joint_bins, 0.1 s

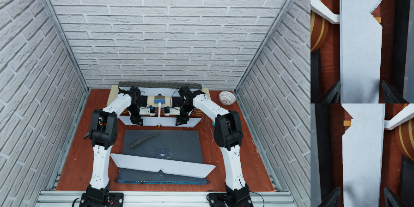R joints 22 131 112 -62 -17 -67, 427 -79 64, 3 33 -94, 100 0 3, 67. L joints -15 128 106 -62 18 75, 429 139 59, 2 -33 -94, -100 1 -2, 66. Camera -118 64 890, 63 -1 -78, 0 -100 1

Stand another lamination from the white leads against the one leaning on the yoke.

128 128 128 128 128 128 181 128 128 128 128 128 128 183
